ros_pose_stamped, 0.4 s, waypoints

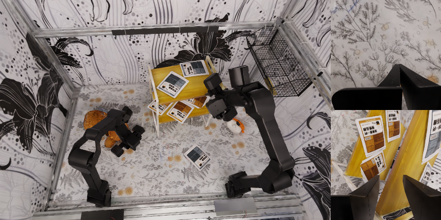R 312 -182 354, 56 39 -73, 56 47 68, 31. L 226 167 47, -33 -28 -90, -74 67 6, 0. Camera -117 23 971, 52 -3 -85, -6 -100 0
right_pose: {position: {x: 0.3120, y: -0.1819, z: 0.3536}, orientation: {x: 0.403, y: 0.839, z: 0.317, w: 0.181}}
right_gripper: {position: 0.0310}
left_pose: {position: {x: 0.2256, y: 0.1674, z: 0.0474}, orientation: {x: 0.399, y: -0.890, z: 0.063, w: 0.212}}
left_gripper: {position: 0.0000}

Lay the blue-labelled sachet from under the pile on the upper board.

right_pose: {position: {x: 0.1932, y: -0.2184, z: 0.2679}, orientation: {x: 0.422, y: 0.881, z: 0.194, w: 0.094}}
right_gripper: {position: 0.0309}
left_pose: {position: {x: 0.2254, y: 0.1675, z: 0.0473}, orientation: {x: 0.400, y: -0.890, z: 0.063, w: 0.212}}
